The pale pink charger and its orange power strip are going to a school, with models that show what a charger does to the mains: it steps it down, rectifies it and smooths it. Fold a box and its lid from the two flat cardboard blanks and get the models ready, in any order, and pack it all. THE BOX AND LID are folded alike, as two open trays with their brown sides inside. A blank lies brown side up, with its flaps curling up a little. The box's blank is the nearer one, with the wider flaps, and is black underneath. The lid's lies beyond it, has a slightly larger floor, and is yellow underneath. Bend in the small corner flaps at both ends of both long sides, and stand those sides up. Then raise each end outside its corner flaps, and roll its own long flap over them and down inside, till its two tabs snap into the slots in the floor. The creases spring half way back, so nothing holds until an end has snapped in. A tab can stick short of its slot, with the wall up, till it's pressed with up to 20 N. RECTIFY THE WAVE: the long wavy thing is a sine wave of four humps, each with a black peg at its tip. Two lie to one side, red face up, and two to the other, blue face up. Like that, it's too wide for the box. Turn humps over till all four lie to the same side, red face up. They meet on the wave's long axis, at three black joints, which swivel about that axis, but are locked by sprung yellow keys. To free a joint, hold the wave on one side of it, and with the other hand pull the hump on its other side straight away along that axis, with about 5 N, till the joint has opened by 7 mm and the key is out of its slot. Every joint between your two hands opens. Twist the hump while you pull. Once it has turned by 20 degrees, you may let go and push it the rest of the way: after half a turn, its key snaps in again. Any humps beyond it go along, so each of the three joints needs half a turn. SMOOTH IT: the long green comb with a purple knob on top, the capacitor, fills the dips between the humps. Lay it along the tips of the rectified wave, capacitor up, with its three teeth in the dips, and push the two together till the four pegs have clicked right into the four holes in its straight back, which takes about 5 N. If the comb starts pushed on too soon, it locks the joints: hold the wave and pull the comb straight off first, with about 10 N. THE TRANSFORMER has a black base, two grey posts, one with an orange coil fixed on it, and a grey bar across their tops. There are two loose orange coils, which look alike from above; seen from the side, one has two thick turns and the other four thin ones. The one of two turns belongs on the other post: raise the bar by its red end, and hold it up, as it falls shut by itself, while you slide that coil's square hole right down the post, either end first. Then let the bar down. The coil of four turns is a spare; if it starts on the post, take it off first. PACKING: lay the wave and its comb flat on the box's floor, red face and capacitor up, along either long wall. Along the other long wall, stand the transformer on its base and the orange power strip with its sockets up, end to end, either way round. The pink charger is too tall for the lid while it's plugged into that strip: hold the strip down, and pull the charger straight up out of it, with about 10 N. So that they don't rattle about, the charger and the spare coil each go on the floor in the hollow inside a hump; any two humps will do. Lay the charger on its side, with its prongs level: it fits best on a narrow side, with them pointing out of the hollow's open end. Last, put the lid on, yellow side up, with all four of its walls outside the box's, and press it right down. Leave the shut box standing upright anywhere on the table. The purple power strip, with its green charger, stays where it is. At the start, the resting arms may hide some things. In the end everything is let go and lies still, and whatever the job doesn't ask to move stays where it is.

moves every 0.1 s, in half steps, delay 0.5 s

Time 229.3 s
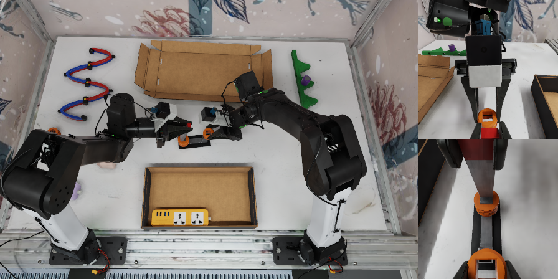C568 R500703339427567489486500599033 L488684337598516513513501401016

R513474497
R507472498
R505472497503498505500
R505472497503498505500
R504472499503500505500
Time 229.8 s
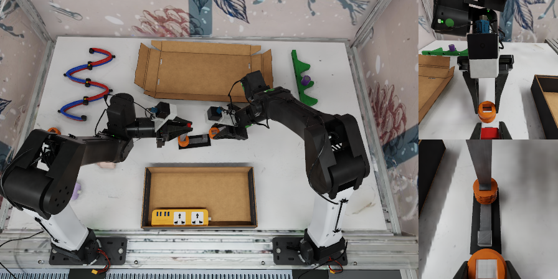C568 R504704339427568490487501599033 L488684337598516513513501401016

R504472499503500505500
R504472499503500505500
R504472499503500505500
R504472499503500505500
R504472499503500505500
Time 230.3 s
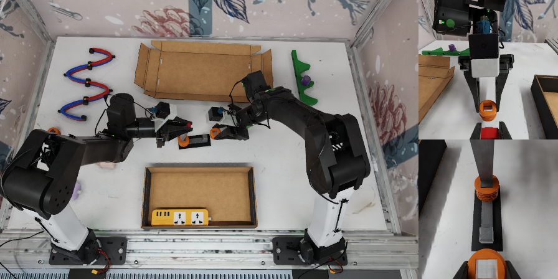C568 R504704339428568489486501599033 L488684337598516513513501401016

R504472501505500505500
R502474500505500505500
R498478500503498505500
R496486499
R496488499
R496488501
R496486501
R495486503
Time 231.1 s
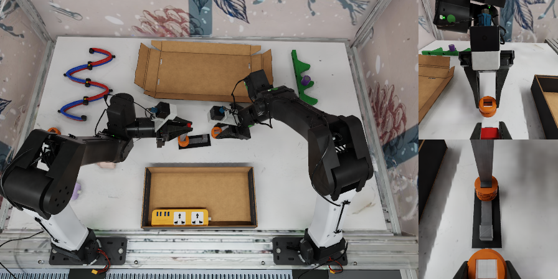C568 R505702339427568490487500599033 L488684337598516513513501401016

R495486503
R495486503
R495486503
R495486503
R495486503
R495486503
R495486503
R495488503
R497488503
R497490505
R499490506
R499492506
